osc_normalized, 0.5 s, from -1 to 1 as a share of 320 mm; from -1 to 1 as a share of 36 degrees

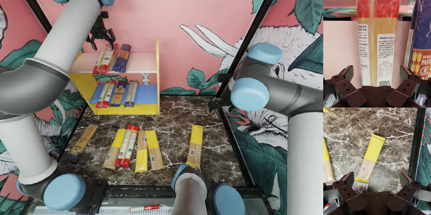R 337 -315 351, 8 2 -100, 14 -99 0, 84. L 633 298 474, -7 -1 -100, 7 -100 0, 85. Camera -27 -59 798, 63 3 -77, 6 -100 1

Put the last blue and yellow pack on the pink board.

[0.000, 0.000, 0.000, 0.000, 0.000, 0.000, -0.99, -0.099, 0.047, 0.032, -0.001, -0.023, -0.029, -1.00]
